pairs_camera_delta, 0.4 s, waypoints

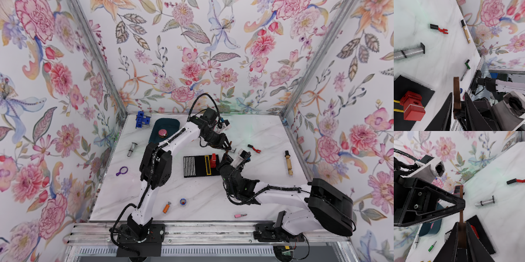R 143 124 818, -3 -59 81, 77 51 39, 13. L 151 83 832, 76 53 39, 48 -5 -88, 22. Camera 882, 1 -63 -77

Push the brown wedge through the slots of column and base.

R: position x=+0 y=+0 z=+0 rotation rx=-0.1 ry=+0.1 rz=-0.1 grip=-13 | L: position x=-37 y=-24 z=-19 rotation rx=-0.2 ry=-0.2 rz=-0.2 grip=+1
